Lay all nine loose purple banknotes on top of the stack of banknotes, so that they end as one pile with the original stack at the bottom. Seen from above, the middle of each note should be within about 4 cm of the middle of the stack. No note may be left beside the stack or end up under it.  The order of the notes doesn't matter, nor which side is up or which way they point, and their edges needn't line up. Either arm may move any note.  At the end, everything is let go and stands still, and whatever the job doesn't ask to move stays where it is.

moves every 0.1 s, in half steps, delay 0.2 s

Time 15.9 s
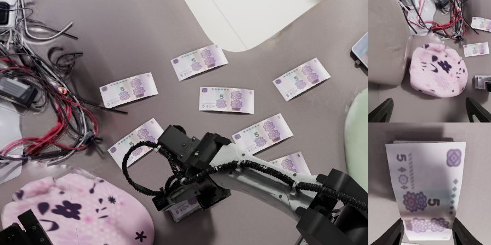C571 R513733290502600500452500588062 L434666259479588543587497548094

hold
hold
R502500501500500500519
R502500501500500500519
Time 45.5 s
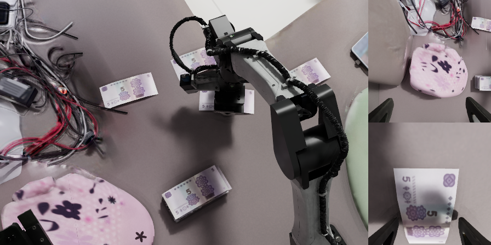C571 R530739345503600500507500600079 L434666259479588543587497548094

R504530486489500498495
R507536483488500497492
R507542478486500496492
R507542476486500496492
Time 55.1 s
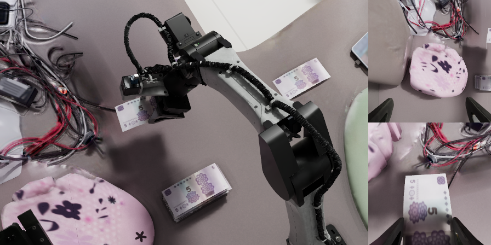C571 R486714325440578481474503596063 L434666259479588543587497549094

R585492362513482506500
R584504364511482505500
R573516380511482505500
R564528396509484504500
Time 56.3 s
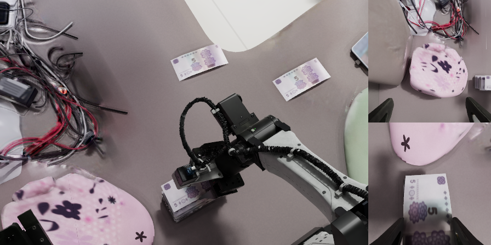C571 R508722289442578477462499592063 L434666259479588543587497549094

R513512480
R513512480
R511508483
R507502490
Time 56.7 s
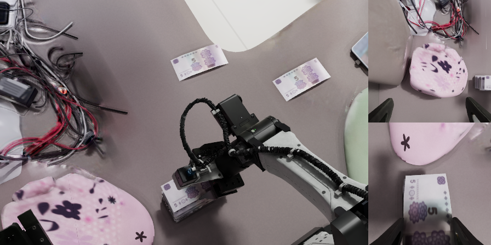C571 R508723288442578476461500592063 L434666259479588543587497549094

R503498495
R501496498
R501494498
R501496498
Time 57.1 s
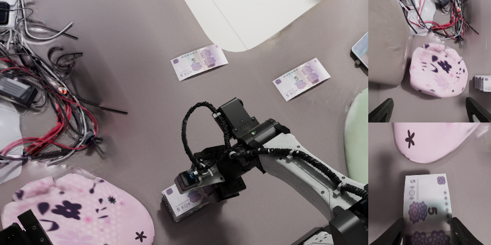C571 R509724287443578475460500592063 L434666259479588543587497549094

hold
hold
hold
hold
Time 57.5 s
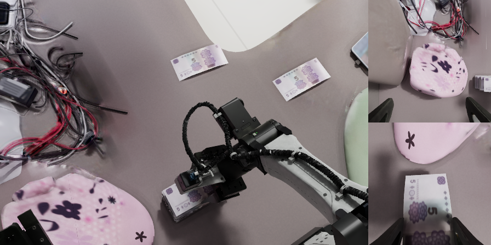C571 R509723287442578475460499592063 L434666259479588543587497549094

R500500500498500499518
R500502500498500499518
R500476507502502501517
R501450513505502503507
R502448547503504499500
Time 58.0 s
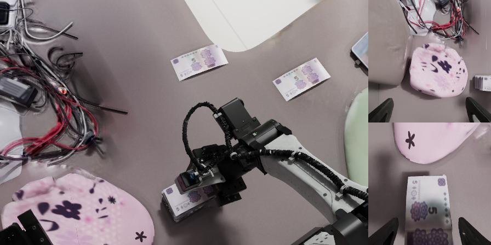C571 R509723287442578476460499592082 L434666259479588543587497549094

R502454580499506497500
R504478620497510493500
R509504634494512491500
R513518643495512489500
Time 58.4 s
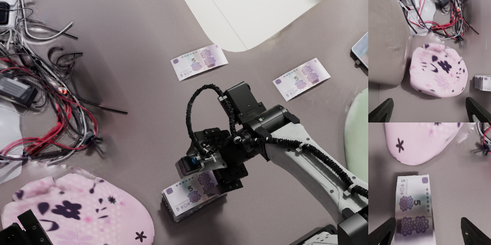C571 R509716300440578481465496594086 L434666259479588543587497549094

R513520650498512492500
R513526653499512490500
R516534653498514489500
R515540647496514488500
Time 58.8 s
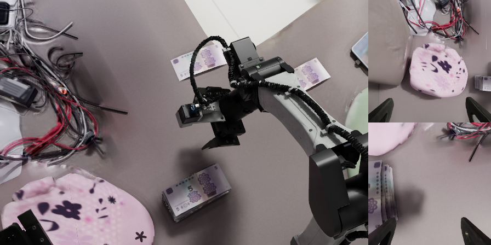C571 R510718325439578487474496596086 L434666259479588543587497549094

R515546643496514488500
R515548628494512487500
R516550616493514486500
R517550598490512486500
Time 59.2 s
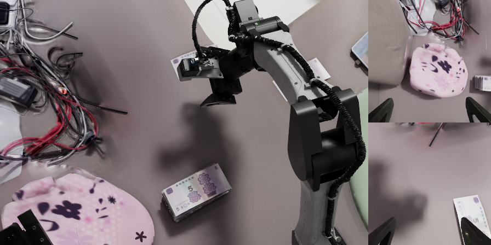C571 R511722351439579494481494598086 L434666259479588543587497549094

R516552585490512486500
R517554562487512487500
R515554546486512488500
R514556526484510487500
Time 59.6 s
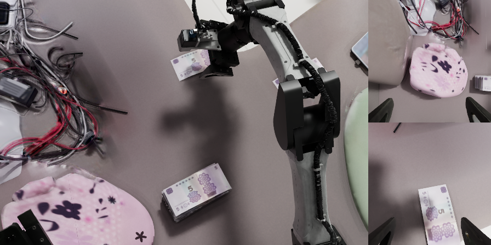C571 R512726368440580498485491598086 L434666259479588543587497549094

R512558518486508488500
R513554506486506488500
R512548501488506489500
R511538498489506491500
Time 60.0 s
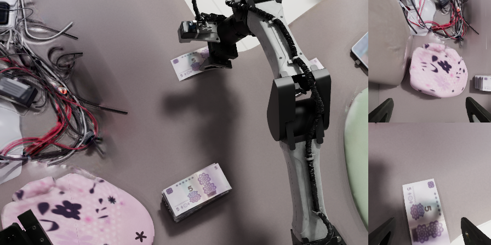C571 R512730373441581498487493599086 L434666259479588543587497549094

R511534498491506492500
R511532498491506492500
R511532498491504492500
R509534497491504492500
R508532498493504493500
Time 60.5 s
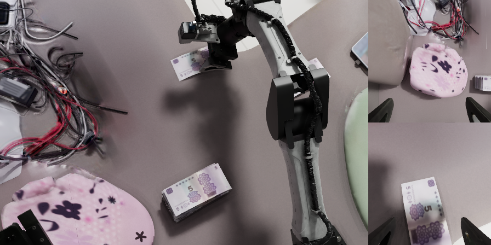C571 R513731373442581498488494599086 L434666259479588543587497549094

R507524497493504496500
R503510499
hold
hold
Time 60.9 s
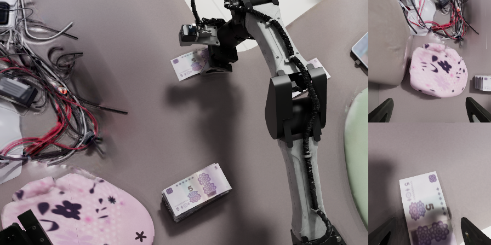C571 R514735372444583496490498599086 L434666259479588543587497549094

hold
hold
hold
hold
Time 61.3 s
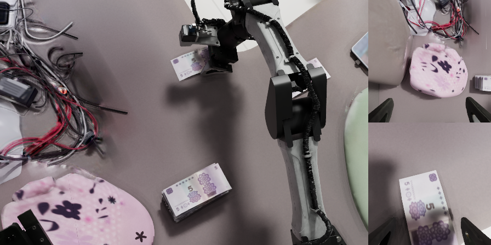C571 R514735372444583496490498599086 L434666259479588543587497549094

R498506499498498499500
R499514497
R501522496496500499500
R501526491494498498500
R501528491494498498500
R502532489492498497500
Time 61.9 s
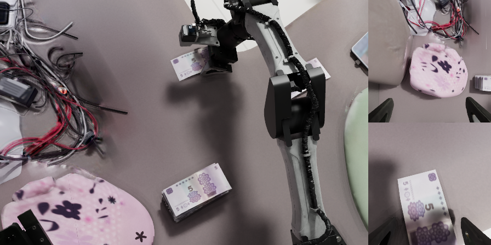C571 R514737372445583494490500599086 L434666259479588543587497549094

R501528491494498498500
R502530489494498498500
R501538488492498497495
R502546487489498498495
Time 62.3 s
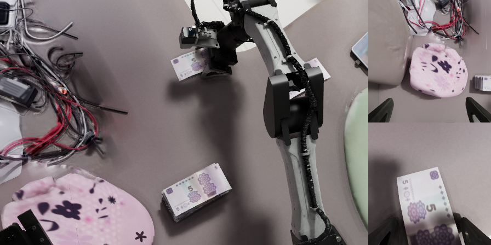C571 R514738372445583493490501599086 L434666259479588543587497549094

R501552484488498497492
R503556481488498497492
R503554478487498494492
R502552475487498494492
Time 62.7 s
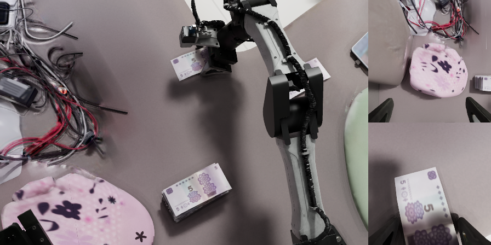C571 R514739373444583494490500600076 L434666259479588543587497549094

R503550473486498496492
R503550473487498494492
R504504476487498494492
R502458479489498495495
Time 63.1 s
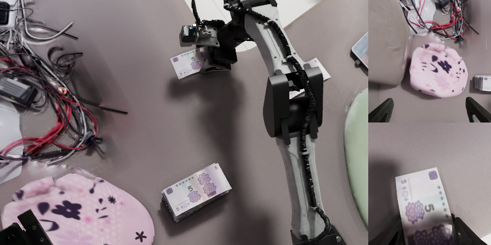C571 R513739373443582495490500600069 L434666259479588543587497549094

R498420463495496497495
R496386449504494501506
R493390416507492500500
R488382406515490503500
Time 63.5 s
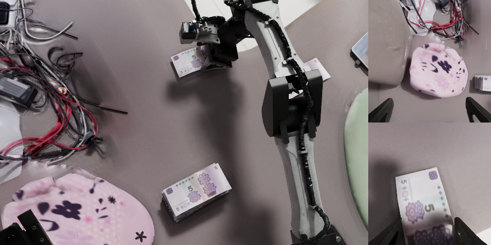C571 R514735370445583490490505599069 L434666259479588543587497549094

R482392401524488504500
R473412403529486507500
R470434391527484506500
R470446384524484507500
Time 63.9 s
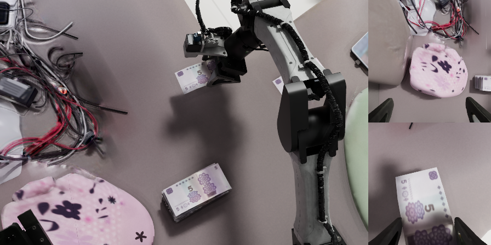C571 R516721351446583487488507599069 L434666259479588543587497549094

R471450375523484506500
R472452369522484507500
R474462362522484507500
R475470358519486508500
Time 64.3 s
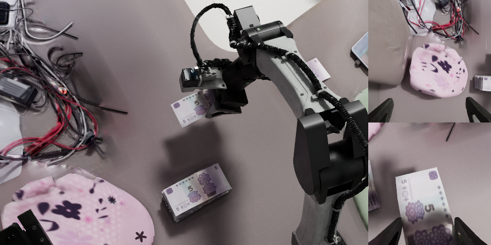C571 R513717329447583485481505598069 L434666259479588543587497549094

R475482361519486508500
R476490364517488507500
R480502383516490508500
R481512398514492507500
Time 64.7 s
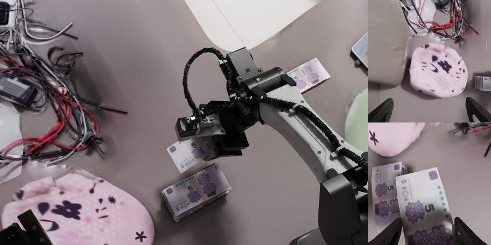C571 R511714303448583482472503596069 L434666259479588543587497549094

R485526432512496508500
R484534458510498507500
R486530486508500506500
R487522498509500504500
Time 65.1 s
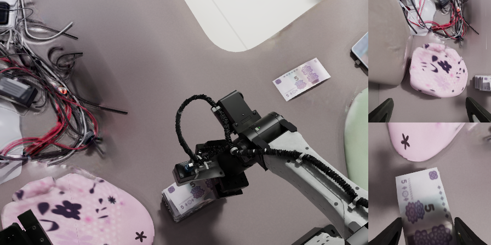C571 R511719287449584479469505595069 L434666259479588543587497549094

R488510504511498505500
R490510501510498507500
R492508497508496506500
R492508497507496504500
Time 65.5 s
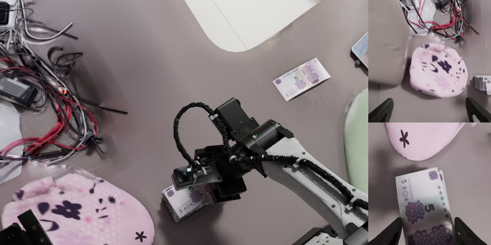C571 R510721288449584480470504595069 L434666259479588543587497549094

R492506497508496506500
R492504497508496506500
R492502497507498504500
R493496500507498504500
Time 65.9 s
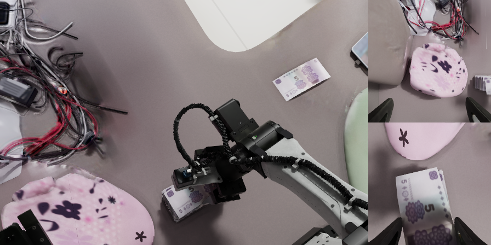C571 R510722287449584480469504595069 L434666259479588543587497549094

R495494504507500504500
R499494502
R500494500
hold
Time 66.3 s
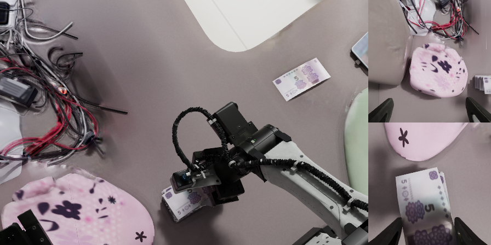C571 R509722287448583482469501595068 L434666259479588543587497549094

hold
hold
hold
R500502500498500499514
R500502500498500499514
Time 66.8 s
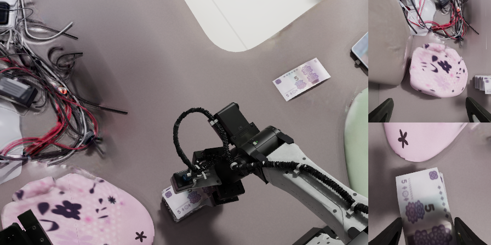C571 R509722287447583483469500595068 L434666259479588543587497549094

R504476505503500499511
R509450511506500502500
R532450536506500494500
R555458558504498486500
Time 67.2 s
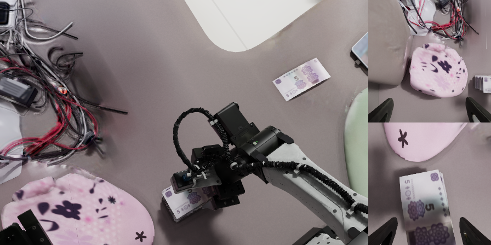C571 R509721287447583483469499595083 L434666259479588543587497549094

R589482586502498475500
R613504594501494467500
R626518596500492464500
R630520594503488463500
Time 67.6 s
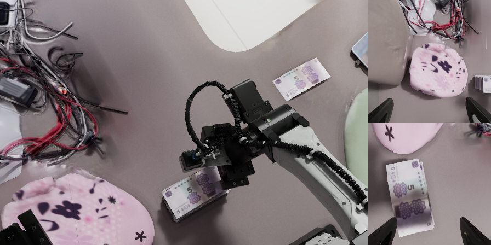C571 R518715302452587491473495596083 L434666259479588543587497549094

R628524593502486465500
R629526595502486465500
R629532595500486464500
R630534594500488464500
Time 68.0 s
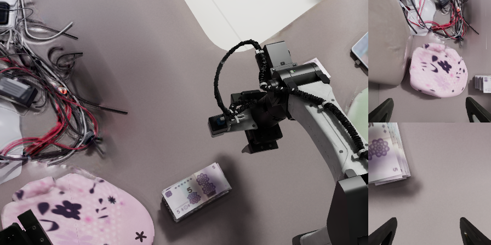C571 R537718321466594496473494596083 L434666259479588543587497549094

R628538593499490466500
R628540593499490466500
R626542592498492467500
R626544589496492466500
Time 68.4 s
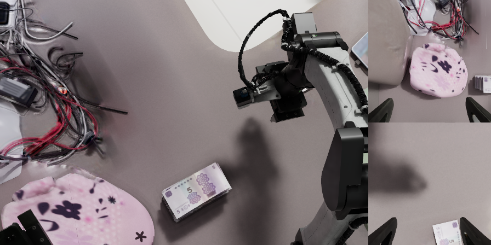C571 R555723340482598502472493596083 L434666259479588543587497549094

R615546577496492471500
R604548564494492472500
R578548538493494478500
R561548524491494484500
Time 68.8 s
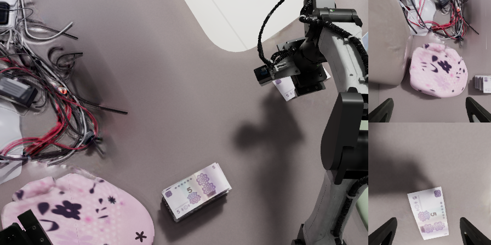C571 R571728356495600505470493595083 L434666259479588543587497549094

R541540511492494490500
R531530508496496492500
R526522505496496495500
R522518503496498495500
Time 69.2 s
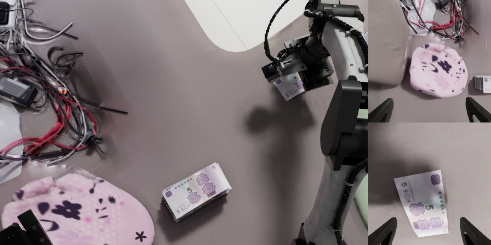C571 R575733358500600504468497595083 L434666259479588543587497549094

R522518500495498497500
R522518500495498497500
R520518499494498498500
R517516499494498498500
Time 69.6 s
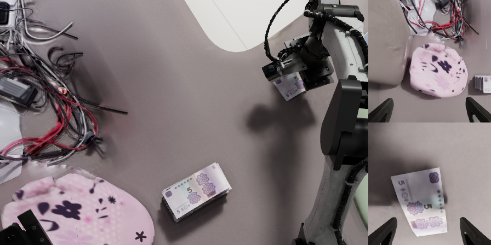C571 R576733359501600504468496595083 L434666259479588543587497549094

R513512499
R505502496
R501498496
R498496496
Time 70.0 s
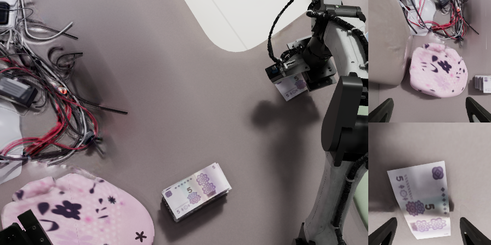C571 R578736359502600503467498594083 L434666259479588543587497549094

R499498494
R499498494
R498500492
R498500492
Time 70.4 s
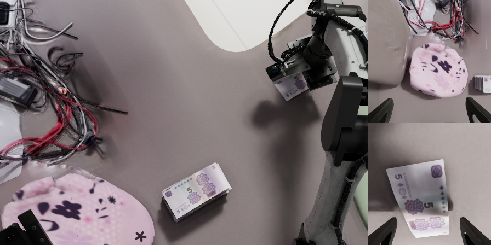C571 R578735360502600503467498594083 L434666259479588543587497549094

R499500494
R499500494
hold
hold
hold
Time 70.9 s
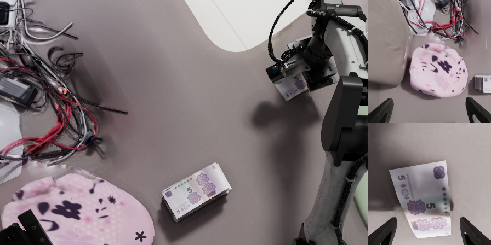C571 R578735359502600502467499594083 L434666259479588543587497549094

hold
R498508499
R499514497496502499500
R499522494
R498530492493502500500
R498532492493500500500
R498534492490500501500
R499536490490500501495
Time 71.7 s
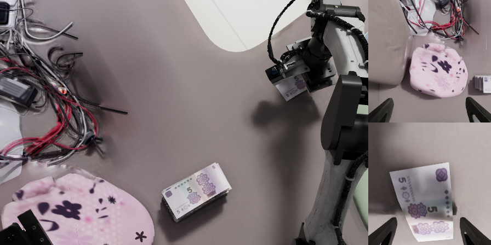C571 R578737358502600500467501594083 L434666259479588543587497549094

R499534490490502501495
R499538487490502501492
R498546484487500501492
R498546482487500501492
